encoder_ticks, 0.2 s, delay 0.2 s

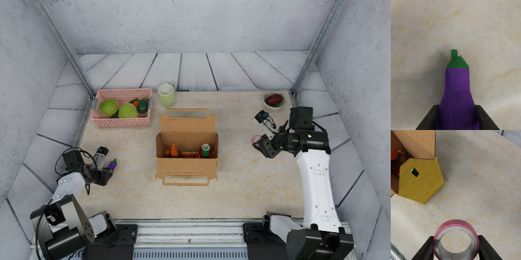R joints -7 66 71 -67 -28 -40, 266 -257 258, 48 41 -78, 64 -76 0, 47. L joints 28 69 28 -26 21 40, 242 362 49, 49 -14 -86, -29 -96 0, 41. Camera -140 -36 950, 55 1 -83, 0 -100 -2
1970,2799,2859,1290,1730,1593,47,2362,2834,2369,1755,2283,2501,41

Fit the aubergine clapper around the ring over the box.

1970,2799,2859,1290,1730,1593,3,2306,2659,2417,1625,2326,2470,0
